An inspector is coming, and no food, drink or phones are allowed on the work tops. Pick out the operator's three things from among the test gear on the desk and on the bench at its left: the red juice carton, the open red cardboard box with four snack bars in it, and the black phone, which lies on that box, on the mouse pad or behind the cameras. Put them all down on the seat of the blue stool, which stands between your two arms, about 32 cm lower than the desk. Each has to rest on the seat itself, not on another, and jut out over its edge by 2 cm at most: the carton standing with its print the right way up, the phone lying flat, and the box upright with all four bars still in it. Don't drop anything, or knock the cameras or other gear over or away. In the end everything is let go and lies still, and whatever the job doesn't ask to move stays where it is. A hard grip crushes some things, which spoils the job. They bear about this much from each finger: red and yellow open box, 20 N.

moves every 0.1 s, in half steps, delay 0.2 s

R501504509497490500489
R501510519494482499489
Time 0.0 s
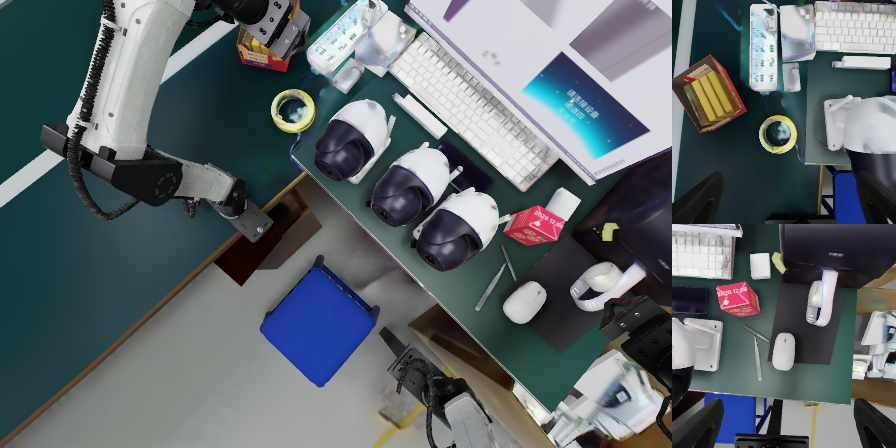C581 R606627233527591533575502434094 L473627352531589534575500434094

R503520535490464497494
R505526551488448497500
R505530565486434495500
R507530577485424493500
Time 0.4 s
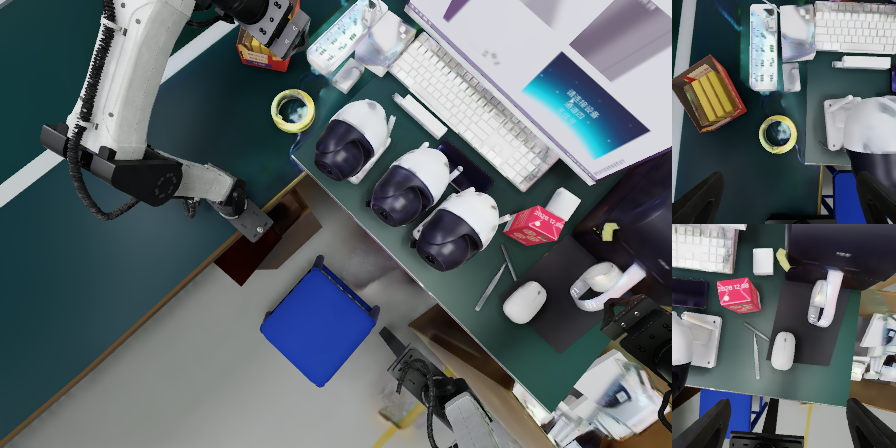C581 R607630235524592531580500440083 L473627352531589534575500434094

R506524582489418491500
R505522585490414490500
R503524582493414490500
R500528582491412491500
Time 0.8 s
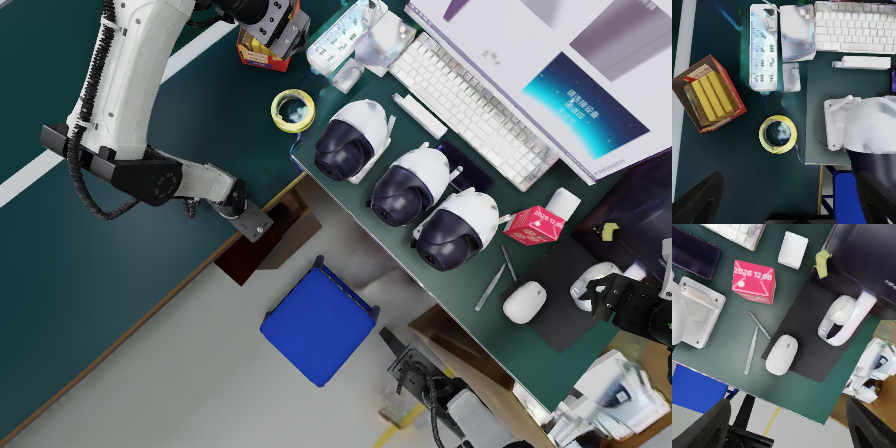C581 R608637244513595527596495471083 L473627352531589534575500434094

R497532581491412491500
R497534581491412494500
R494538576491412494500
R493540572490412497500
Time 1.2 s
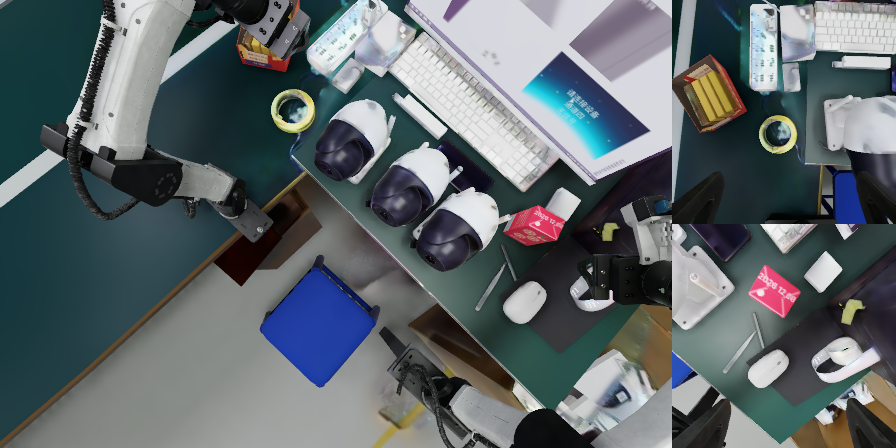C581 R611643256506597523599491511083 L473627352531589534575500434094

R488548565489412498500
R487552564488412501500
R482562550488418507500
R479568540487424512500
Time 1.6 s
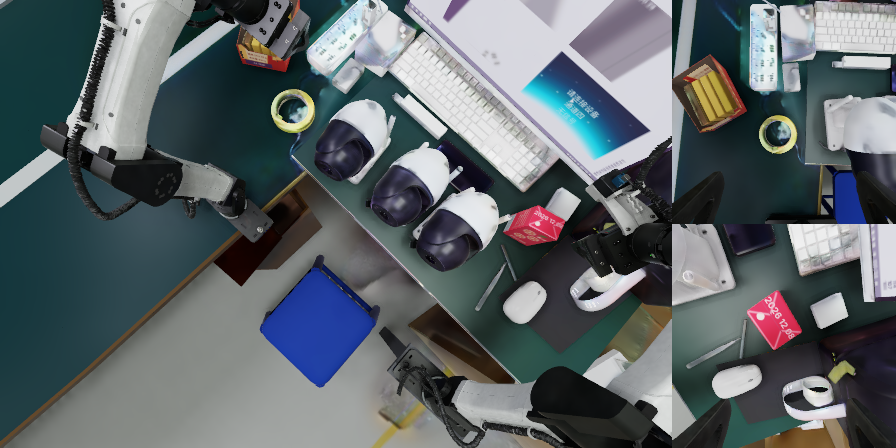C581 R614650270502598521586487550083 L473627352530589534575500434094

R475570520490436520500
R473570510493446528500
R470558500494462529500
R469546495497472530500
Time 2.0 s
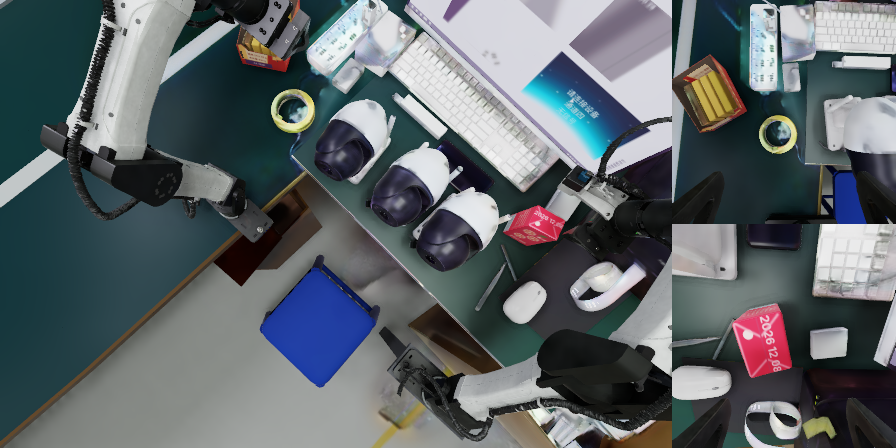C581 R615661278496599515564491576083 L473627352531589534575500434094

R470526492498482524500
R475512489497490520500
R478508486496494518500
R479508485495496516500
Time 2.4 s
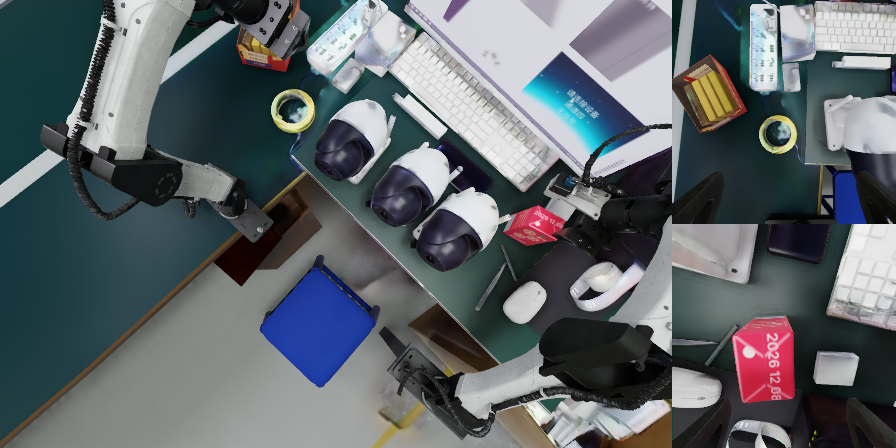C581 R613667280488598514554495584083 L473627352531589534575500434094

R479508485495498516500
R479508485493498518500
R481508484493498515500
R485506486494498512500
